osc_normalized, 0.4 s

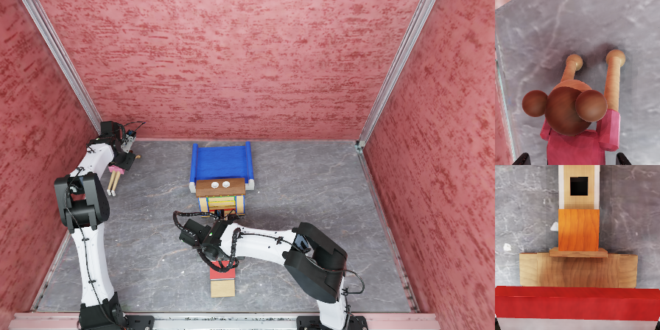R 214 18 55, 35 2 -94, 7 -100 1, 95. L 580 442 59, 47 24 -85, -21 -91 -37, 57. Camera -126 -62 893, 64 0 -77, 0 -100 0

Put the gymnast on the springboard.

[0.000, 0.003, 0.002, 0.001, -0.004, -0.002, -1.00, 0.002, 0.001, 0.000, 0.005, 0.004, 0.000, 0.19]
